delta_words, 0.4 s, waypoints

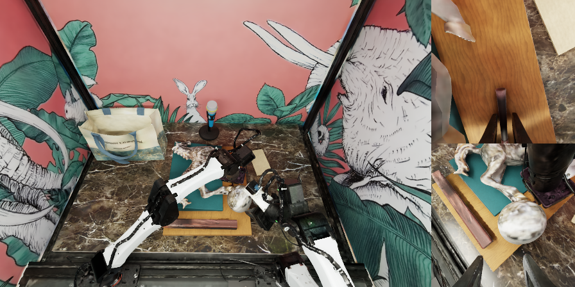R 129 704 300, -53 71 45, 65 1 76, 44. L 85 832 492, 15 93 33, 96 -6 -26, 16. Camera 900, 0 77 64, 100 -1 0

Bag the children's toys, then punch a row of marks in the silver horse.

R left 1 near 1 ccw 1 open 1 L left 19 up 79 near 5 tipaway 1 tipright 1 close 1
